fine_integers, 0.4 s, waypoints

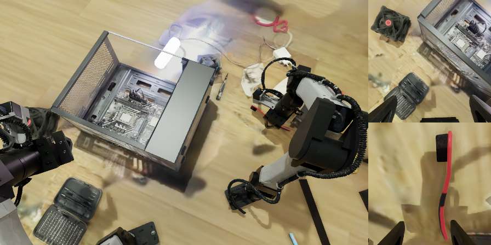R 201 -406 43, -6 6 -100, 42 -90 -8, 58. L 274 264 319, 47 -3 -88, -3 -100 2, 93. Camera 57 10 803, 32 -12 -94, -36 -93 0
20095,-40600,4264,-29933,-6700,739,5833,27358,26438,31867,30256,-407,7500,9317

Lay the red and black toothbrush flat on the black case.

21414,-41904,1801,-30714,-6308,27,5770,27361,26439,31879,30255,-407,7505,9360
